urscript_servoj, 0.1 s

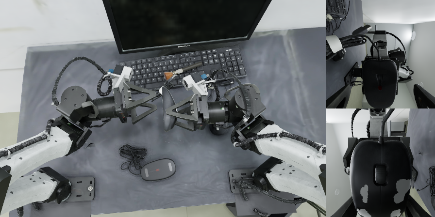R joints 33 71 17 53 -57 90, 167 -30 200, -1 100 -1, -1 -1 -100, 62. L joints -34 77 22 55 50 -91, 205 18 203, 11 -99 0, 2 0 100, 92. Camera -16 -2 821, 31 -1 -95, -5 -100 0
servoj([0.5797, 1.2343, 0.3024, 0.9233, -0.9946, 1.5748]) # right
rq_move(88) # right
servoj([-0.5879, 1.3445, 0.3834, 0.9551, 0.8753, -1.5822]) # left
rq_move(5) # left

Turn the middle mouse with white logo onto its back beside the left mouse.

servoj([0.5803, 1.2298, 0.3025, 0.9155, -0.9903, 1.5765]) # right
rq_move(124) # right
rq_move(1) # left
